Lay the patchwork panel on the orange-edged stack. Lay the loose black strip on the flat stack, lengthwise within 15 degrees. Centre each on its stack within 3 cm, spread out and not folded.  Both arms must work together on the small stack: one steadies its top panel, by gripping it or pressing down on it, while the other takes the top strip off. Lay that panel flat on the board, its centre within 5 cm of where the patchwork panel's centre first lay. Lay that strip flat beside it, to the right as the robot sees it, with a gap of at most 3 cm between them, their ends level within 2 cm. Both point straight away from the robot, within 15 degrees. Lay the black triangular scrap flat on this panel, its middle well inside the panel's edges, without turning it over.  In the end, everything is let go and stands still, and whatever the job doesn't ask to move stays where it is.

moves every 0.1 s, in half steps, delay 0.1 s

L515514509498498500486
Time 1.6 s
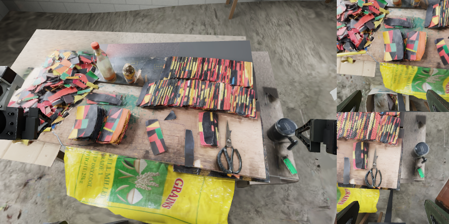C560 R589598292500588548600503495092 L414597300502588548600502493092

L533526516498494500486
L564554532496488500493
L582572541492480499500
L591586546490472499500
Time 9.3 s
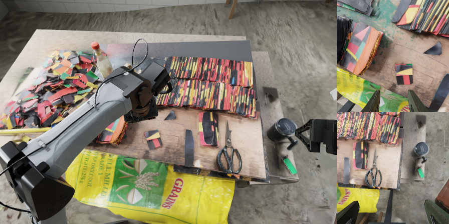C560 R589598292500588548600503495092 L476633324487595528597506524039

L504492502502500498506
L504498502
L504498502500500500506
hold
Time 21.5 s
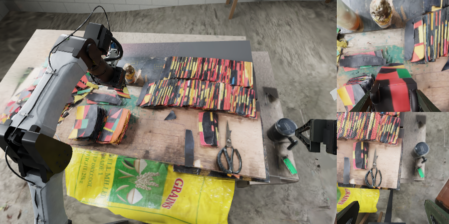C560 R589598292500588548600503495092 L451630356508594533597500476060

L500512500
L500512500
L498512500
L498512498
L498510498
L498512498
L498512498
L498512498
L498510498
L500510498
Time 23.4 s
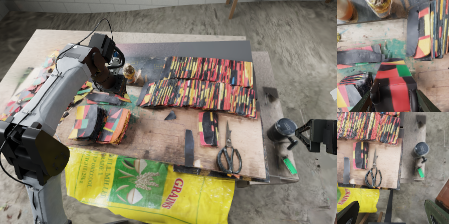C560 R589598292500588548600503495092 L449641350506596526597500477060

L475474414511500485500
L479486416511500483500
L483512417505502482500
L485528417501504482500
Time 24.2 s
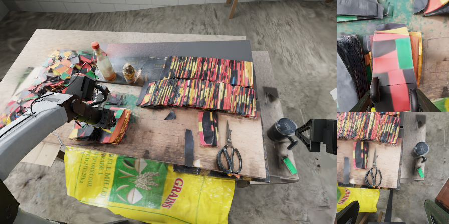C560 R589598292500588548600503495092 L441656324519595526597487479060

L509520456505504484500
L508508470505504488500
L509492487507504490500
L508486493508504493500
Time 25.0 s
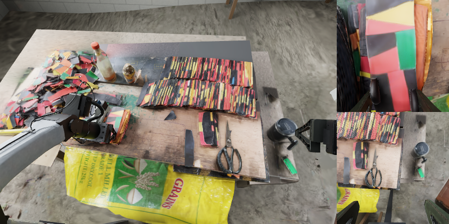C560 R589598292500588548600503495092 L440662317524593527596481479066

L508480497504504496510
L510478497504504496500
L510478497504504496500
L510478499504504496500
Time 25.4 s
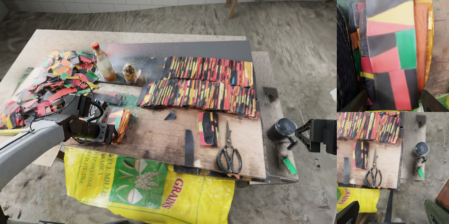C560 R589598292500588548600503495092 L440662317524593526596481480076

L510478499506504496500
L510478499506504496500
L508480501506504496500
L506488498
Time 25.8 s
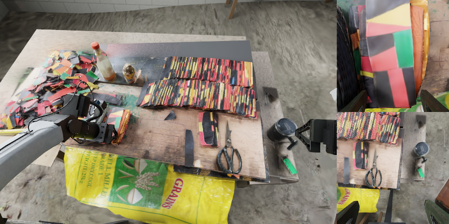C560 R589598292500588548600503495092 L441659317526592528596480478076

L502496498
hold
hold
hold
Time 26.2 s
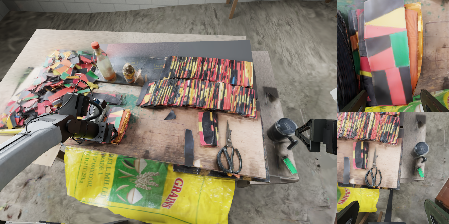C560 R589598292500588548600503495092 L441659317526592528595480477076

L500490500502500500500
L500480502506500500500
L500458506512500499500
L499442508516500499500
L510430503512498499495
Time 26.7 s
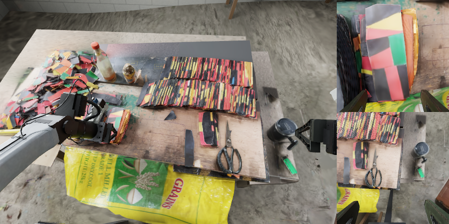C560 R589598292500588548600503495092 L441654316527591532595480476076

L522422499508498501495
L562440500504496504492
L594458502505492508492
L619486492499486512492
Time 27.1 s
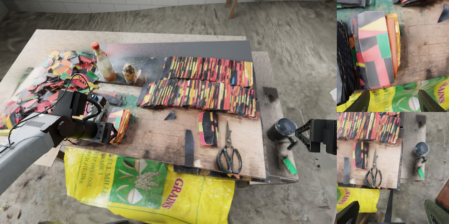C560 R589598292500588548600503495092 L451646312528591531594481472066

L623502486497478516492
L627512490495474518492
L629522490493470518495
L631524492495468518500
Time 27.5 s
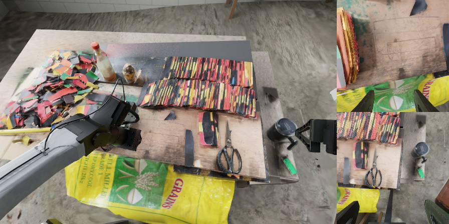C560 R589598292500588548600503495092 L475648305521594525595486472056

L633520495499468516500
L637520495499468516500
L639520493499470514500
L639528495501470512500
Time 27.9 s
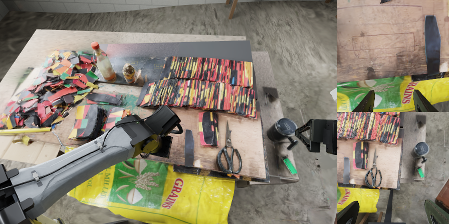C560 R589598292500588548600503495092 L498651299510597520598494479056

L635538493501472512500
L608556497503476510500
L586570502504478506500
L548570509506482506500
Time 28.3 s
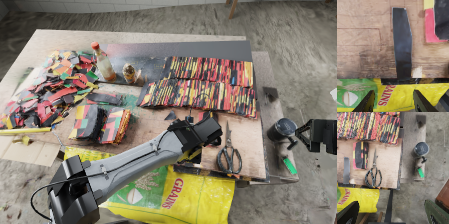C560 R589598292500588548600503495092 L518659295505598517599498486056

L525564514506484504500
L513542517508488505500
L509528517508492503500
L505522514508494505500
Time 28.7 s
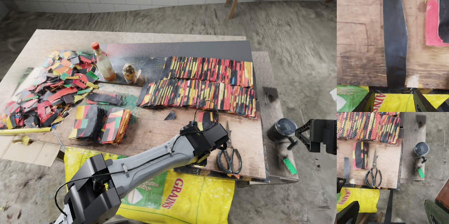C560 R589598292500588548600503495092 L520664295503599517599499490056

L505522512508494505500
L505522512508494505500
L505522512508494505500
L503520508506496504500
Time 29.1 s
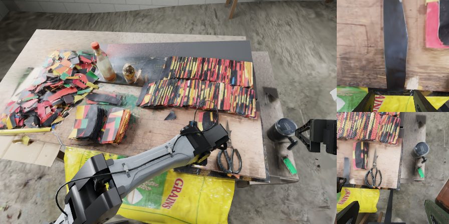C560 R589598292500588548600503495092 L520665296502598518600500491056

L504510506
L506498506
L506494506
L506496504
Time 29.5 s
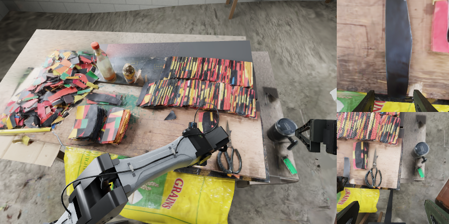C560 R589598292500588548600503495092 L520667297500598520600501492056

hold
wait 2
L504508506
L507514514498502500500
L505526514
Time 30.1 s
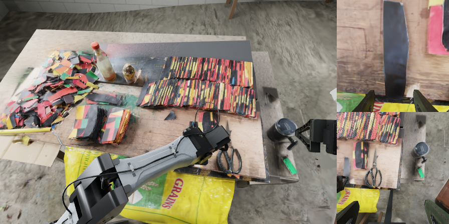C560 R589598292500588548600503495092 L522667297501598521600501492056

L501534512
L498532506
L494532504
L488524501498504504500
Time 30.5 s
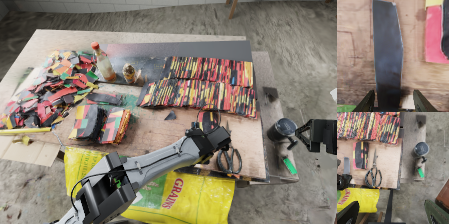C560 R589598292500588548600503495092 L524671299503598522600499492056

L484520497496504506500
L480518495496504506495
L480518495496504506495
L480518495496504506492
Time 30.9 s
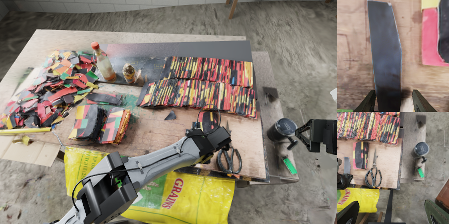C560 R589598292500588548600503495092 L525672299504597522600498492051

L478516495495502508492
L484510497496502506492
L488506499496500504492
L490506499496500502492
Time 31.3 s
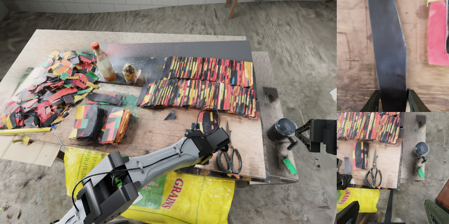C560 R589598292500588548600503495092 L523673299502598521600500490039

L492506499498500502492
L492506497498500502492
L492504497498500502495
L492506497498498502495
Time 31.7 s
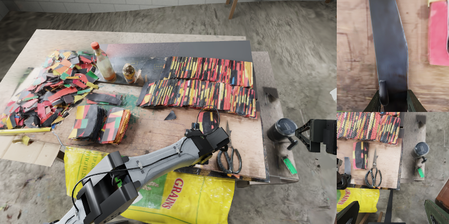C560 R589598292500588548600503495092 L523673299502598521599500490037

L492506497498498502506
L492506497
L492506497
L492506497
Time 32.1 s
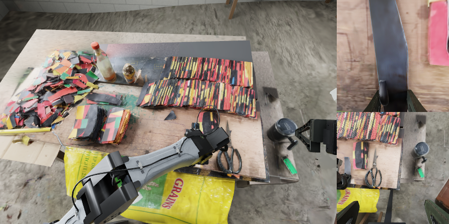C560 R589598292500588548600503495092 L523673299502598521599500490037

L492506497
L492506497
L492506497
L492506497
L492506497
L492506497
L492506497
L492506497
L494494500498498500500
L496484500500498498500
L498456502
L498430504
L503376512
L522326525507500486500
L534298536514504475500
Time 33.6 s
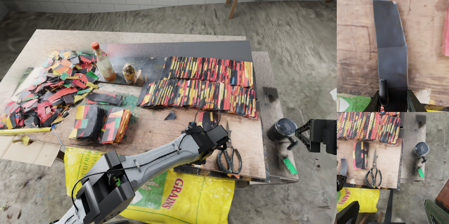C560 R589598292500588548600503495092 L519663298494598517599508491037

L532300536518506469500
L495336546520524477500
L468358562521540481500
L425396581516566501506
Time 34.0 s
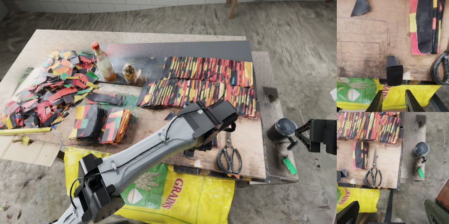C560 R589598292500588548600503495092 L518641305503597522599501483033

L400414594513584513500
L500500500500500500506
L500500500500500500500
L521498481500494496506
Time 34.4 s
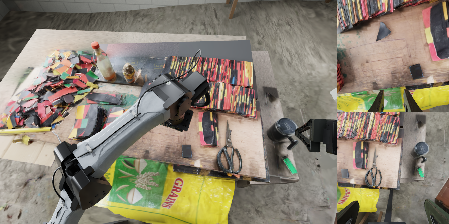C560 R589598292500588548600503495092 L508637314502597523595505470028

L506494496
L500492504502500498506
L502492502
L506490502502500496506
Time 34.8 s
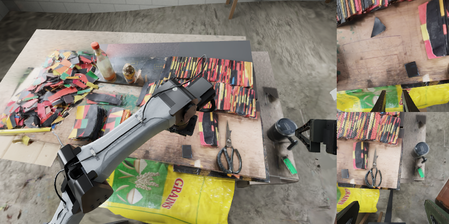C560 R589598292500588548600503495092 L508638314502598522595505468023

L506490502
L506488502502500496506
L506488502
L506490502502500496506
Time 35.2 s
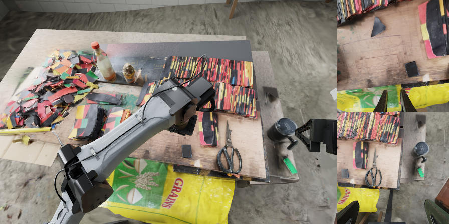C560 R589598292500588548600503495092 L508638314502598522595505468019

L506490502
L506490502502500496506
L506490502
L504492502502500498506
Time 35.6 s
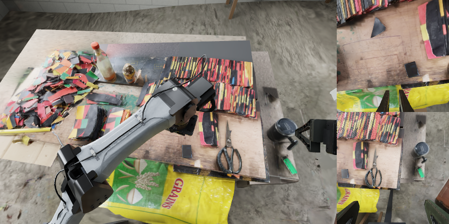C560 R589598292500588548600503495092 L508637314503597522595505468014

L502494500
L502498500500500500506
hold
L500500498500500500506
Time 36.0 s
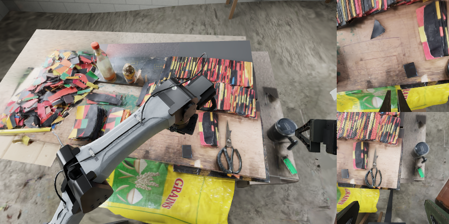C560 R589598292500588548600503495092 L509636314504597524595504468009

L498506496
L498506496498500502506
L498506496
L498506496498500502506
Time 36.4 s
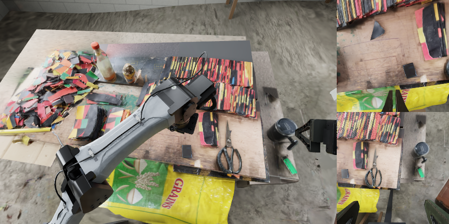C560 R589598292500588548600503495092 L509636314504597524595504468005

L498506496
L498506496498500502506
L498506496
L496506498498500502506
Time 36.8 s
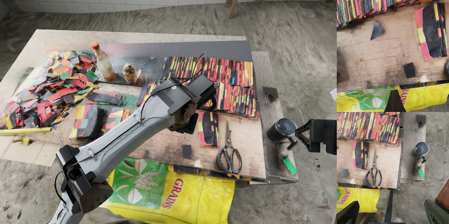C560 R589598292500588548600503495092 L509636314504597524595504468000

L496506498
L498506498
hold
hold
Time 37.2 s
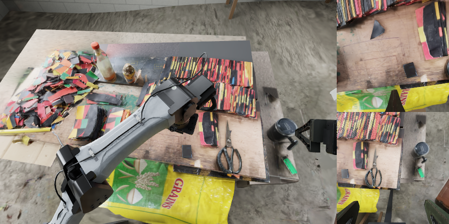C560 R589598292500588548600503495092 L509636314504597523595504468000

hold
L507516490496494502540
L515530481492486501540
L530560464484472501530
L550584447480462499511
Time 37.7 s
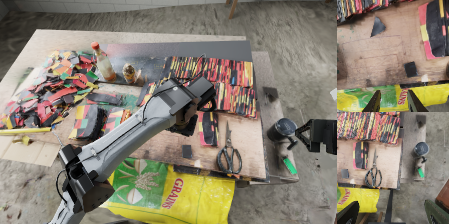C560 R589598292500588548600503495092 L509640313501598520596504473045

L554592443478460497505
L548590447480460497500
L536586464486466495500
L528582476490472495500
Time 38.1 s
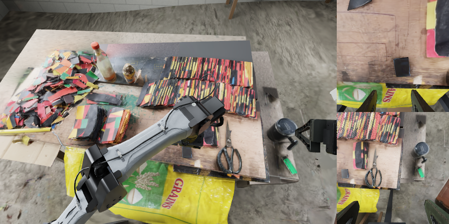C560 R589598292500588548600503495092 L516655304498600509599503489049

L517566483494482498500
L513554487496488498500
L510532493498492498500
L508516495
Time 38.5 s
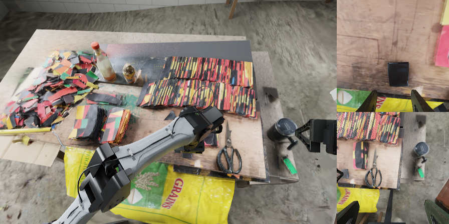C560 R589598292500588548600503495092 L517665303498600506600502497049

L510506497
L510504497
L510504497
L510504499
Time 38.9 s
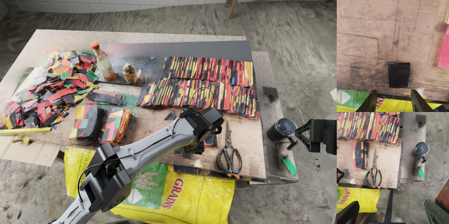C560 R589598292500588548600503495092 L518665302498600506600502498049

L508504499
L506504498
L504502500
L502500500
